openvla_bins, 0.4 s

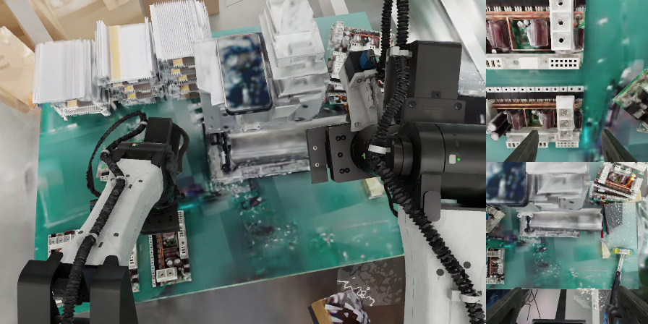R 143 -22 540, -10 -9 99, 99 -15 8, 94. L -164 103 769, -15 42 90, -17 -90 39, 61. Camera 802, 0 -41 -91

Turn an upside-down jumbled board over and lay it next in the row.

128 128 128 128 128 128 255 108 86 98 137 109 143 254
